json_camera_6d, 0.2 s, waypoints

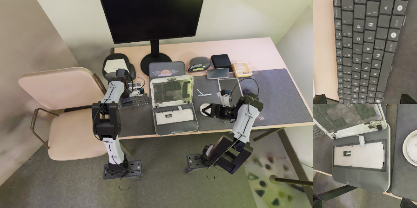R 277 42 861, -59 0 81, 79 17 58, 92. L -183 -31 1033, -1 31 95, 26 92 -29, 83. Camera 968, -2 -46 -89
{"right": {"position": [0.277, 0.042, 0.861], "rotation": [0.141, -0.985, 0.102, 0.794, 0.174, 0.582], "gripper": 0.092}, "left": {"position": [-0.183, -0.031, 1.033], "rotation": [0.967, -0.242, 0.084, 0.256, 0.921, -0.294], "gripper": 0.083}}

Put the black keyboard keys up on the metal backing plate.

{"right": {"position": [0.277, 0.042, 0.861], "rotation": [0.141, -0.985, 0.100, 0.794, 0.173, 0.582], "gripper": 0.092}, "left": {"position": [-0.190, -0.030, 1.056], "rotation": [0.990, -0.137, 0.044, 0.144, 0.944, -0.298], "gripper": 0.082}}
